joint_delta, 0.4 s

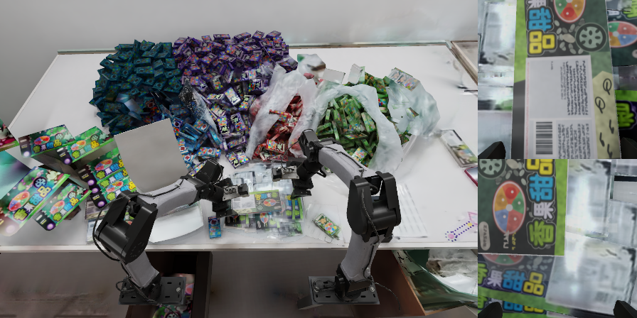R joints 12 110 83 -60 -20 -83, 345 -169 70, -4 36 -93, 99 10 -1, 91. L joints -32 101 58 -21 27 49, 292 44 47, 9 -58 -81, -100 -6 -6, 91. Camera -96 4 917, 56 2 -83, 0 -100 -3

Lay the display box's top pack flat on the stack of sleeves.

R500500500500498500501 L514403530344465522501
